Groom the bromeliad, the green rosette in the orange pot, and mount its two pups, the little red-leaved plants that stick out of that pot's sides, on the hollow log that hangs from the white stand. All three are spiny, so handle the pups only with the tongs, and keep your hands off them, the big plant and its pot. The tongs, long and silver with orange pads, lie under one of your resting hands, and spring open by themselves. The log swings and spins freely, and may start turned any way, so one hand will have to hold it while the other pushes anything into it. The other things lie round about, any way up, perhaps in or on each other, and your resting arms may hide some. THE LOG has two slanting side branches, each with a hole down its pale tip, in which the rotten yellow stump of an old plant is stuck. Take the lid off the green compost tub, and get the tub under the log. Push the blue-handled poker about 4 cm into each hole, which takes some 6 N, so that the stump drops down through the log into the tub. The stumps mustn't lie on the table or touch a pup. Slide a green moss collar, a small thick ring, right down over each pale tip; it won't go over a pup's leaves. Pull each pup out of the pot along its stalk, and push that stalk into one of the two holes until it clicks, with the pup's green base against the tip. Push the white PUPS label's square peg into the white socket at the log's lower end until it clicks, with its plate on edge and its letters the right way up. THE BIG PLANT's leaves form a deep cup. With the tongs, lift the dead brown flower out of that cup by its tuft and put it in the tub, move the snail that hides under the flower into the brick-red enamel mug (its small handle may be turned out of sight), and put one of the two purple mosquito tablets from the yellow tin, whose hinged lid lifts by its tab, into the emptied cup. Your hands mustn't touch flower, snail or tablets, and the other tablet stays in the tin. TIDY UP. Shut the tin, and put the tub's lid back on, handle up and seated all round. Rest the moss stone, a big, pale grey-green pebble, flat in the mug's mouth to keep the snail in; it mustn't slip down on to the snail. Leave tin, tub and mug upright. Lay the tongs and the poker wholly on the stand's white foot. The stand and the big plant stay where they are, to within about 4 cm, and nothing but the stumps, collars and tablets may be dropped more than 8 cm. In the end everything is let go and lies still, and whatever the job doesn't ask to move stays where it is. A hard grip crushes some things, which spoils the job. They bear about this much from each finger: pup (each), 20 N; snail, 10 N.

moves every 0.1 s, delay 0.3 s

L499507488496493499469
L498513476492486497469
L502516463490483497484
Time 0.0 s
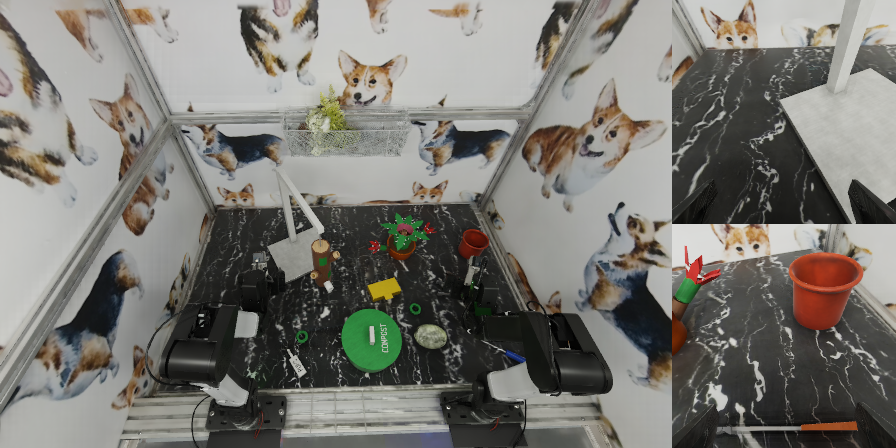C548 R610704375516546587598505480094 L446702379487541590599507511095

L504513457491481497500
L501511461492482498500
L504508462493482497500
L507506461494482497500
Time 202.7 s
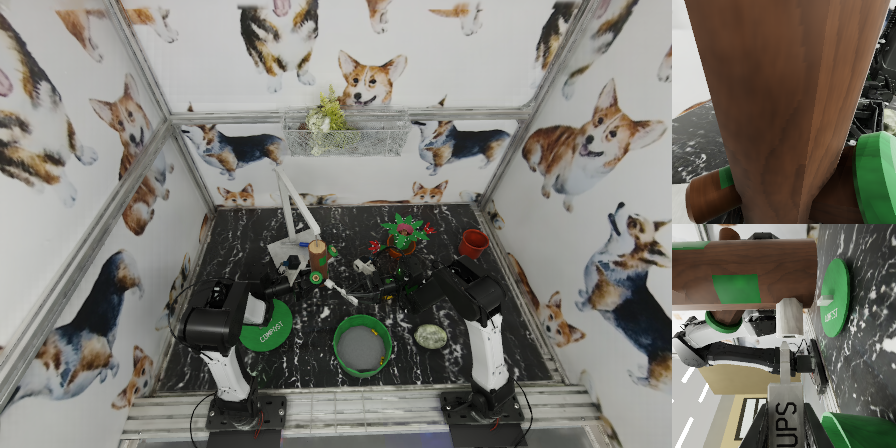C548 R513691351403500475500600500023 L495687366592507540540499408050

R494508504
R495508502 L501500497
R496507502 L502500497498502499490
R496507502 L502500497498502499490
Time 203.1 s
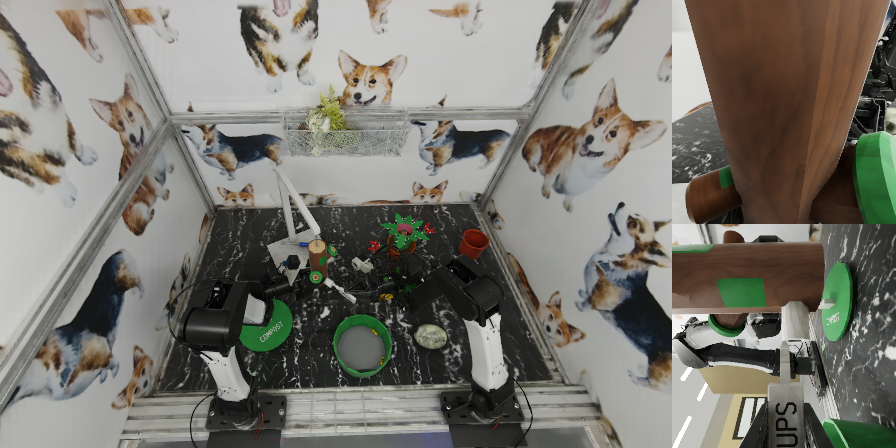C548 R512691352403500475499600501023 L495687367591507542542501409050

R496507502 L502500497
R496507502 L502499497
R496507502 L502499497
R497505503 L502499497
R498503504 L502499497
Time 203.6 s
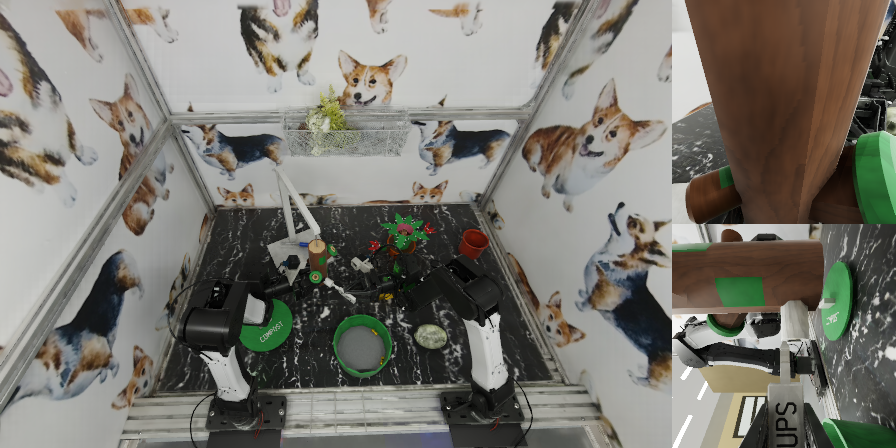C548 R511691352404500474499600501023 L495687367591507542542502409050

hold
R504501500 L499500503
R504501500 L499500504502498501490
R504501499 L499500504
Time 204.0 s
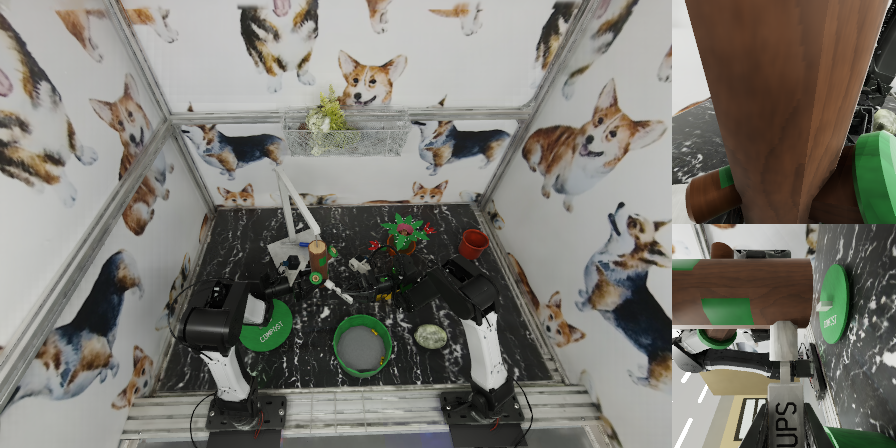C548 R509693353403500475500600500023 L495687365592507538538498408050

R503501498 L499500504
R503501498 L499500504
R503501498 L499500503
R503501498 L499500503
R503501498 L499500502
R502501498 L499500502
R502501499
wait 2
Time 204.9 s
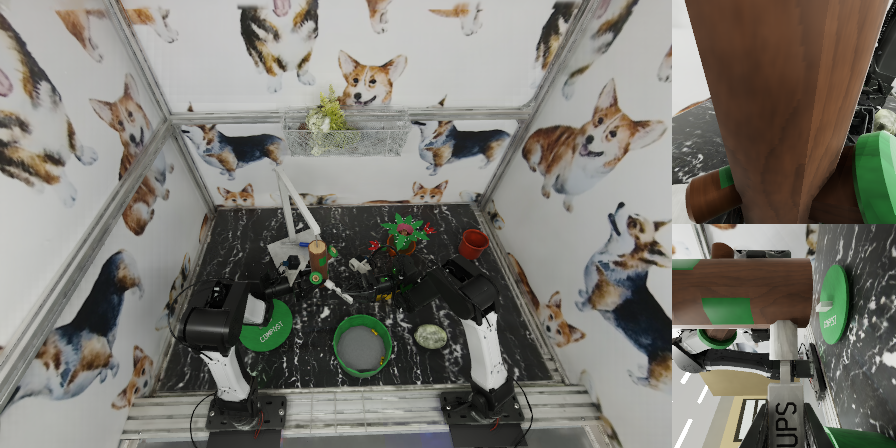C548 R510693353403500475500600500023 L495687366592507539539499408050

hold
hold
R497501501499499499490
R495502504498499498490
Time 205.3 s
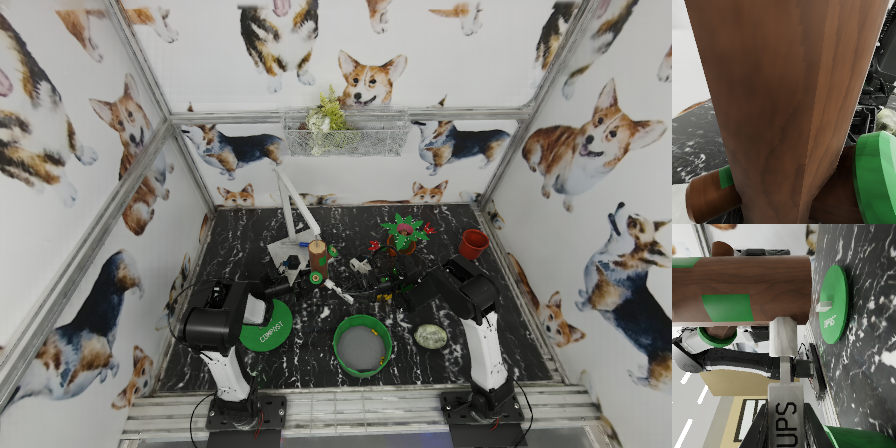C548 R510693353403500475500600500023 L495687366592507539539499408050

R493502506498499498490
R491501507499498498490
R491501507
R490500507
R489499508
R489499509
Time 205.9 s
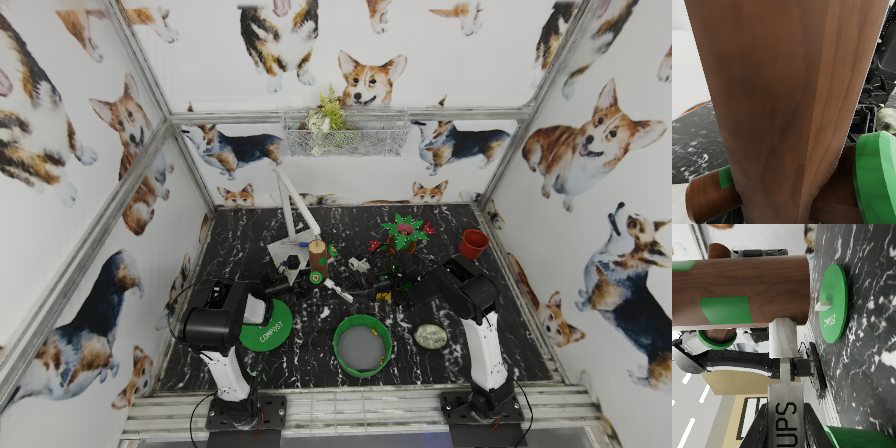C548 R509693354404501474501600499023 L495687366591507540540500408050

R491499508
R492500507
R492500506503501500490
R492500506503501500490
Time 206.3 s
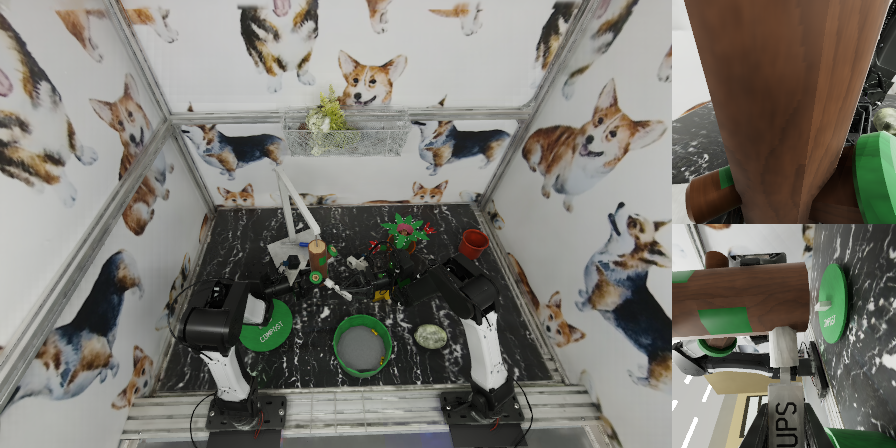C548 R509693355404501472502600497023 L495687366591507540540500408050

R493500506503502500490
R493500505502502500490
R494500505502502501490
R494499505
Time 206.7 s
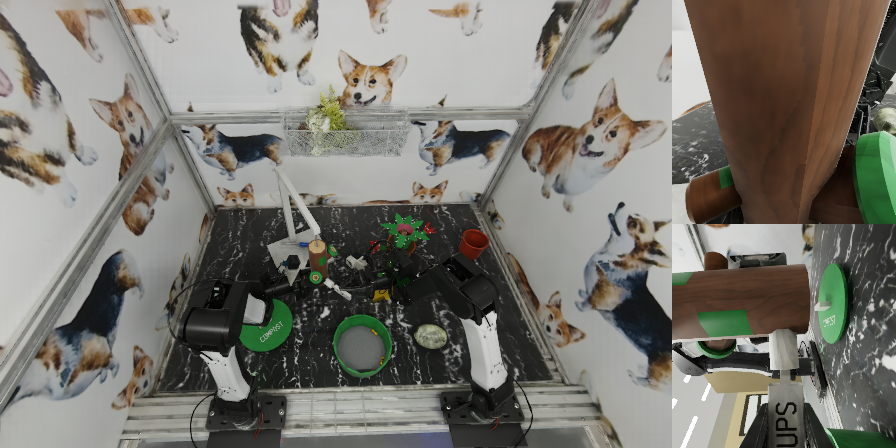C548 R508693355404502472502600497023 L495687366591507540540501408050

R495499504
R496499503
R497499503
hold
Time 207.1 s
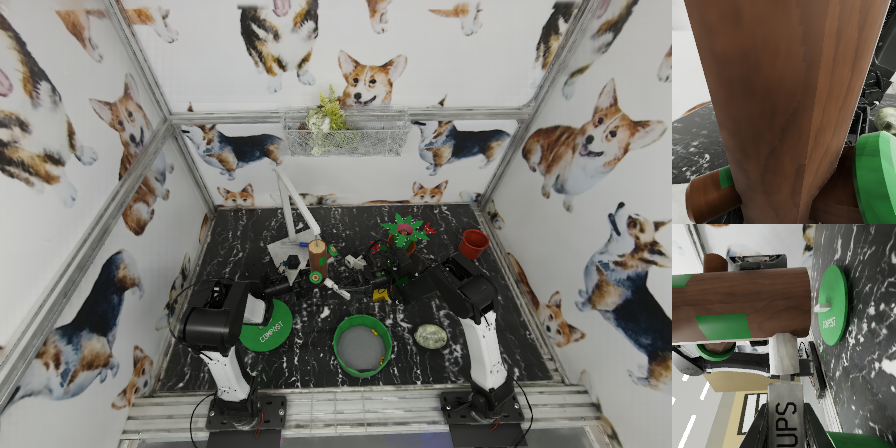C548 R507693356404502471502600499023 L495687367591507540540501409050

hold
hold
hold
hold
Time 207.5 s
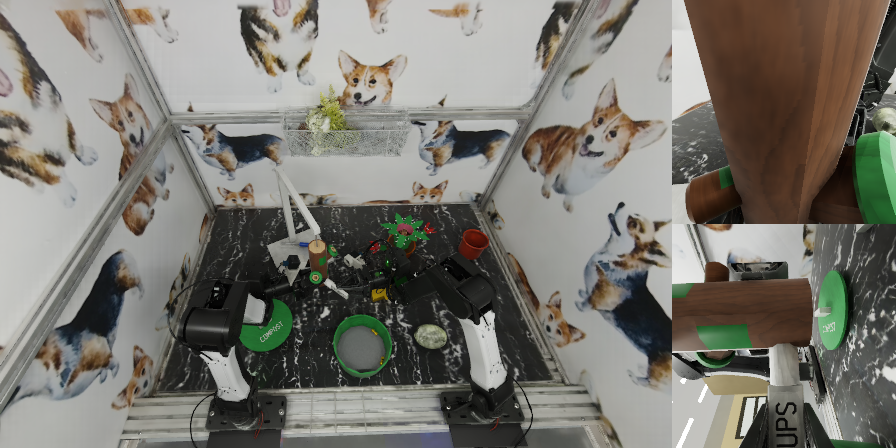C548 R506693356404502473502600499023 L495687366591507540540500408050

R501499500500500500520
R501499500500500500520
R501499499500500500515
R502499497 L499500502
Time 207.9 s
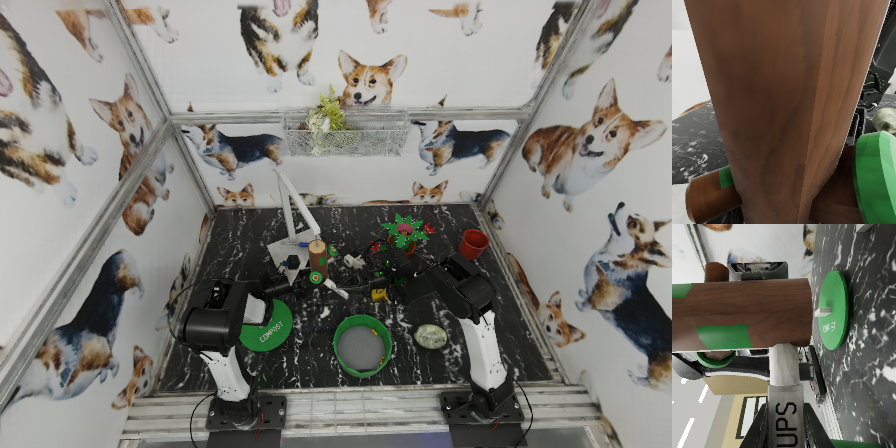C548 R506693356404502473502600499025 L495687366592507540540500408050

R502499496 L499500503
R502499496 L499500503
R502499496 L499500503
R502499496 L499500503
